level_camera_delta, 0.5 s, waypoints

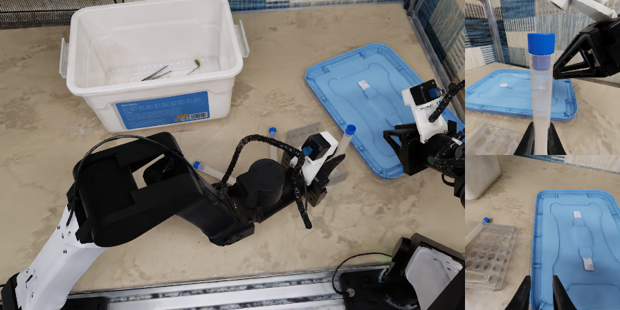R 299 596 401, -36 56 75, 90 0 43, 24. L 190 619 364, 83 1 55, 55 1 -83, 13. Camera 714, 0 86 51, 100 0 0

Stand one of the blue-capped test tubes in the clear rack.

R500500500500500500501 L500512500501500498487
